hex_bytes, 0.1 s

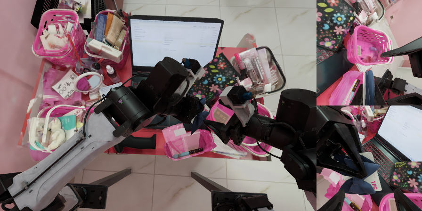R 148 462 112, -66 59 47, 64 11 76, 76. L 103 467 129, 75 65 9, 59 -61 -54, 16. Camera 735, -2 96 28, 100 2 0

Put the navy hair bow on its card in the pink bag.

7D488A7B47D57C48033267B482A82782E7D0880E3A
